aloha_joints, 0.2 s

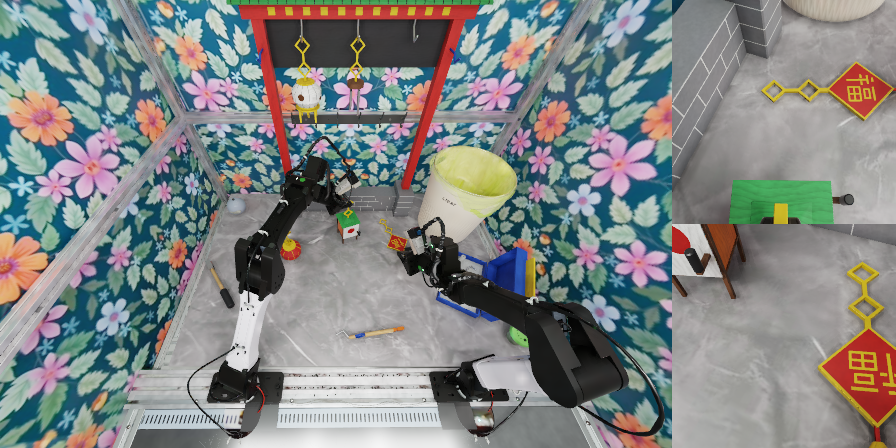R joints 14 82 36 13 -12 -5, 377 -177 104, 73 39 -56, 45 -89 -4, 30. L joints -20 135 137 -51 37 37, 518 12 201, 28 -73 -62, -94 -34 -2, 5. Camera -46 62 799, 62 0 -78, 0 -100 0
[-0.343, 2.358, 2.389, -0.898, 0.649, 0.643, 0.05, 0.240, 1.437, 0.626, 0.231, -0.212, -0.086, 0.33]

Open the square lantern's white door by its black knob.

[-0.343, 2.358, 2.389, -0.898, 0.649, 0.643, 0.00, 0.326, 1.673, 0.761, 0.550, -0.365, -0.138, 0.33]
